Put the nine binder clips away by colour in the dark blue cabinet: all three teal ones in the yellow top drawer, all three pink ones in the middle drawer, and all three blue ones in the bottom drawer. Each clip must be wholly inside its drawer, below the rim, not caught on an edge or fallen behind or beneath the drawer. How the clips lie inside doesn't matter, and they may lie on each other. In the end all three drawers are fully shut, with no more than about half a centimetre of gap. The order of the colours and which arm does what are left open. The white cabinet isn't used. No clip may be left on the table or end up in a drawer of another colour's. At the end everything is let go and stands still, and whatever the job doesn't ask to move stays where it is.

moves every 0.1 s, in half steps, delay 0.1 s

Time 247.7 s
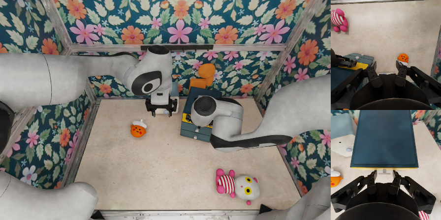C549 R541678378513589544596500471051e599555281 L494655374501600500400501504062e410561293

R484486451
R482458430
R482436430
R486432446
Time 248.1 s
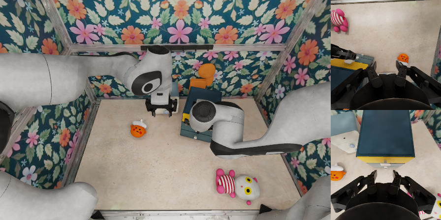C549 R537670366513589544596501471051e604554275 L494655374501600500400501504062e410561293

R490444457
R496474481
R499492494
R500504500
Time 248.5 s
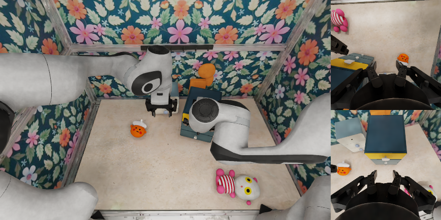C549 R536663361513589544596500471051e611553269 L494655374501600500400501504062e410561293

hold
hold
hold
hold
